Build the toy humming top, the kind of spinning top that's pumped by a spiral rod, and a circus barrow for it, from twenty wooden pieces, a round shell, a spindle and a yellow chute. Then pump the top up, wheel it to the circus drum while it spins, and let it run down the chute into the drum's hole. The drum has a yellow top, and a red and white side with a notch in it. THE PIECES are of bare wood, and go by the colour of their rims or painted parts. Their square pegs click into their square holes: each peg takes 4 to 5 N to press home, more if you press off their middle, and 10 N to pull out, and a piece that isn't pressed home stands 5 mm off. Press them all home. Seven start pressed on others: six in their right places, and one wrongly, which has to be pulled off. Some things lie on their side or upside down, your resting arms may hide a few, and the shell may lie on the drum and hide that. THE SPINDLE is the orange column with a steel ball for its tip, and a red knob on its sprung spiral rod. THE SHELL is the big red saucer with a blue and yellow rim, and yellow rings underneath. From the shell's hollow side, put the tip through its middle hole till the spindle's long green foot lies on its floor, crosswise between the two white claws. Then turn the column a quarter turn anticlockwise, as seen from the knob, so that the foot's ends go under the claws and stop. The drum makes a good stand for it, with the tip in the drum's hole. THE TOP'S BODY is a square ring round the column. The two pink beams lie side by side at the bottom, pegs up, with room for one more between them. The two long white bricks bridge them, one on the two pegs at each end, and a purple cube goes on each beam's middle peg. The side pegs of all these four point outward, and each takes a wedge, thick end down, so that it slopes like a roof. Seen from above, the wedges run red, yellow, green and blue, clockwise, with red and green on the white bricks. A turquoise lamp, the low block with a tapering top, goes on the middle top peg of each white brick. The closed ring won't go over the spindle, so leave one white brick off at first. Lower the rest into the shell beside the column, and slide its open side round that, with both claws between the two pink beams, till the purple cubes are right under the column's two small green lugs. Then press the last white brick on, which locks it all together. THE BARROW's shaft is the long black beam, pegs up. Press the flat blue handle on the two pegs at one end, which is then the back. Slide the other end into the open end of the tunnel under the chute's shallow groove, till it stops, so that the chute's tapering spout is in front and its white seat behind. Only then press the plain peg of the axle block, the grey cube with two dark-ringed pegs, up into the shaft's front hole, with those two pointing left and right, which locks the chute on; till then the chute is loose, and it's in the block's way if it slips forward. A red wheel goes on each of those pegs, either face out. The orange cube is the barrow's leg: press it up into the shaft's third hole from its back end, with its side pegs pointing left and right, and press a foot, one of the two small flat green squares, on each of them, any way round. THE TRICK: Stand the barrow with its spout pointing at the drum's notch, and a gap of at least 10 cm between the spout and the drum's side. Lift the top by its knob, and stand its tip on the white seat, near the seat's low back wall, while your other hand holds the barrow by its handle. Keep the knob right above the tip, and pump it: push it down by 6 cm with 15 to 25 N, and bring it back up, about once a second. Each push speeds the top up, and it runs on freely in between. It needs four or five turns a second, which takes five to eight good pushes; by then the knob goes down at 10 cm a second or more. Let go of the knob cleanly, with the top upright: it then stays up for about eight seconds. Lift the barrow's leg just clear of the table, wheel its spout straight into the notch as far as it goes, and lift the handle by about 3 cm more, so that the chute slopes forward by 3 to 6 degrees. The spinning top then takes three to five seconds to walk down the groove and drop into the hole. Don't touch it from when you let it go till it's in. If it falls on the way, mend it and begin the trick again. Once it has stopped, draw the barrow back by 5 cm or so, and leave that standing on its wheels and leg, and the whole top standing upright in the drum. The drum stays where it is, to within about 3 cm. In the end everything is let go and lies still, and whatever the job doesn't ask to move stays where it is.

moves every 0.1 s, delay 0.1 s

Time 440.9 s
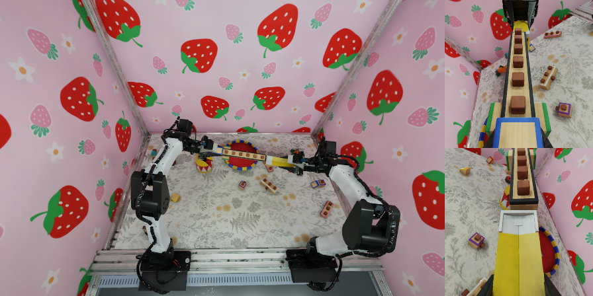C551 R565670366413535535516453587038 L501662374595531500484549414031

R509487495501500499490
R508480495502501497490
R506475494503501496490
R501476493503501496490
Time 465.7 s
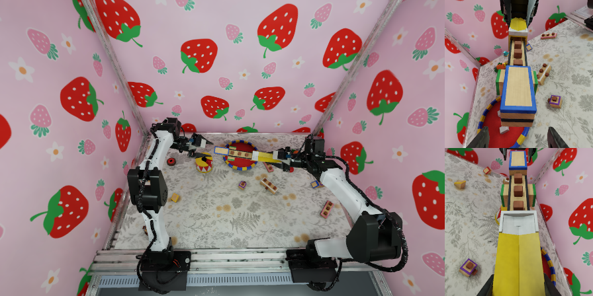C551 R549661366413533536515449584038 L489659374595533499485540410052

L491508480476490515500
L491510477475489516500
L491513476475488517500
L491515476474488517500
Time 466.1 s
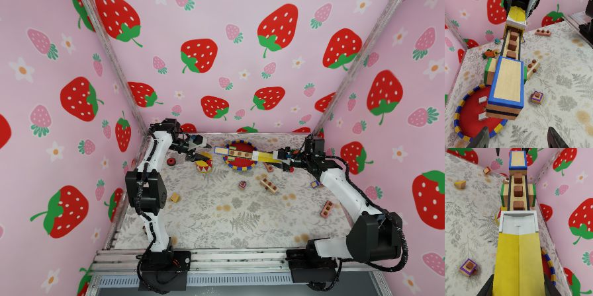C551 R549661366413533536515449584038 L487661369591542499490518402052

L491516477475488517500
L491517477475487517500
L490518476475486517500
L490517475476486518500
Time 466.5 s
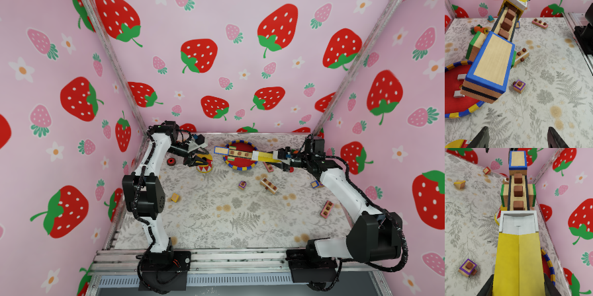C551 R549661366413533536515448584038 L485664365586551498499497400052

L491517475477486518500
L491517475478485518500
L490518475478485518500
L488518476479484519500
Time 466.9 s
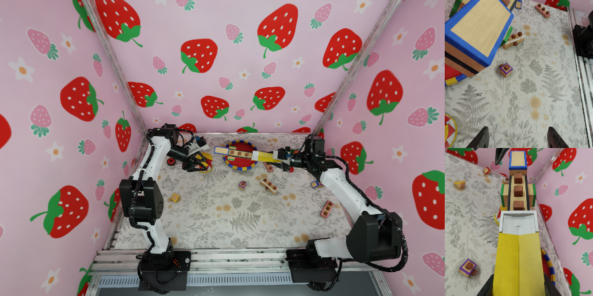C551 R549661366413533536515449584038 L483668359579561496516473405052

L488518477480484519500
L487519476480483519500
L486518476481482519500
L485518476482481519500
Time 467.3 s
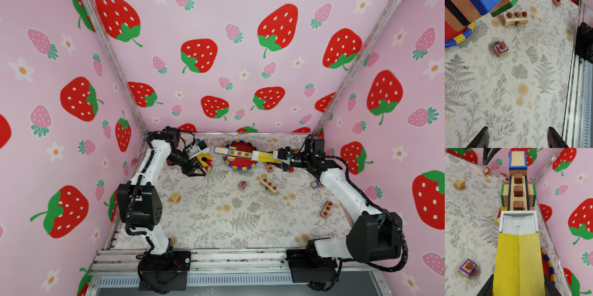C551 R549661366413533536515449584038 L480673353571570494534458416052

L484518476483481519500
L484518477484481520500
L483519479485480520500
L482519480486480520500
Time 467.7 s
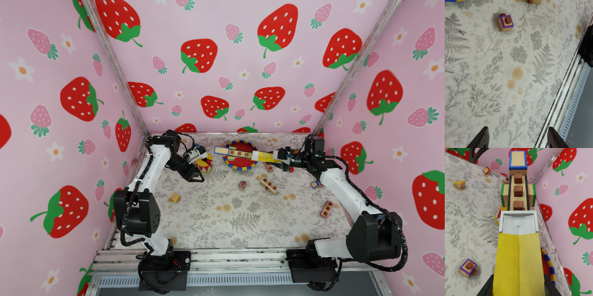C551 R549661366413533536515449584038 L477676347562578492554450432052

L481519480486479520500
L480518481488479520500
L480518481489478521500
L479518482490478521500
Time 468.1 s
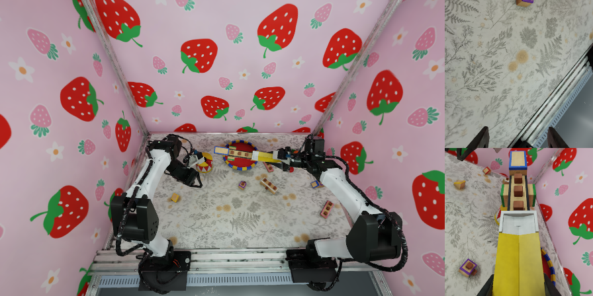C551 R549661366413533536515449584038 L473681341552585490572450452052

L478518483491477521500
L477518484492477521500
L477518483492476521500
L476517484493476521500
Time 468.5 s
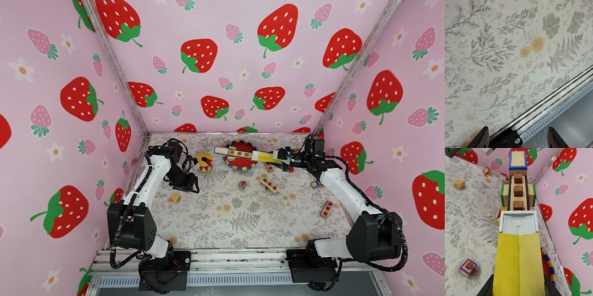C551 R549661366413533536515449584038 L469685336541591490587458473052

L475517484494476521500
L474517485495475522500
L474517485496475522500
L473516485497475522500
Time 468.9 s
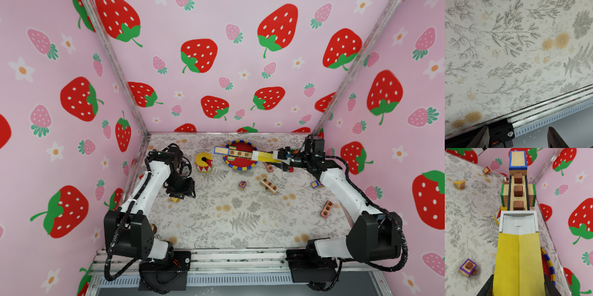C551 R549661366413533536516449584038 L465688331529595489595470497052

L472516486498475522500
L472516486500474522500
L471516486500474522500
L471515487501474522500
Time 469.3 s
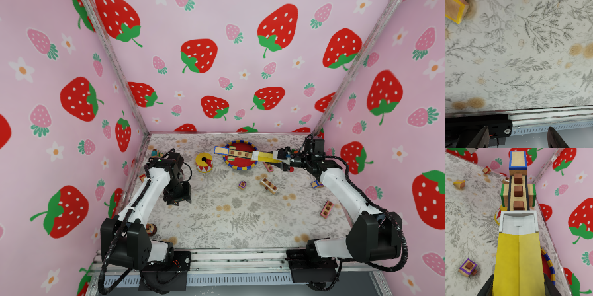C551 R549661366413533536516449584038 L460692326518598490597485520052

L470514488502474522500
L470514489503474522500
L469514488504473522500
L468513489505473522500
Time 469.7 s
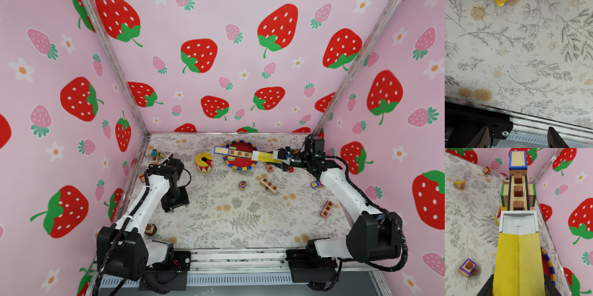C551 R549661366413533536516449584038 L454696321506600492591498542052

L467513489506474522500
L467512490507474522500
L467512490508474522500
L467511490509474522500
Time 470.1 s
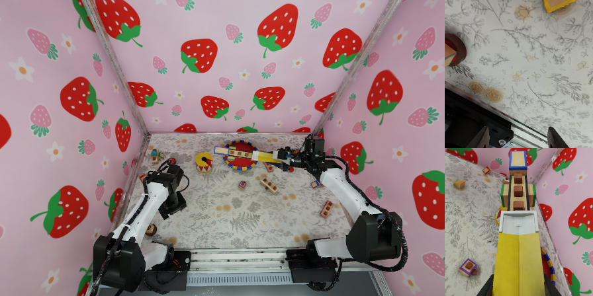C551 R549661366413533536516449584038 L449699318495600494579508560052

L466511490510474522500
L466510491511474522500
L465510491512474522500
L465510492512475522500
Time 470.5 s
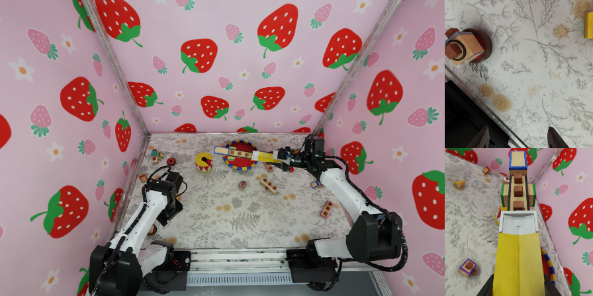C551 R549661366413533536516449584038 L442702314482598497559513580052

L465510492513475522500
L465509493514475522500
L465509493515476521500
L470505496512482518500
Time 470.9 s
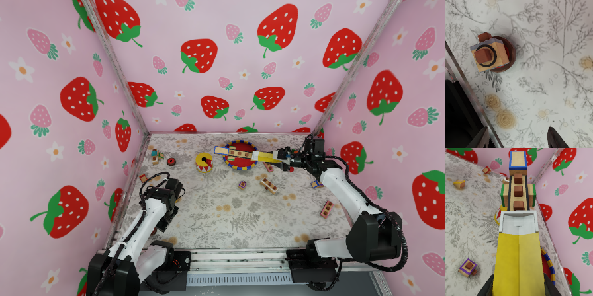C551 R549661366413533536516449584038 L436706311470595501537511592052

L472504497511485517500
L474504498510487516500
L473505496509488516500
L475503496509489515500
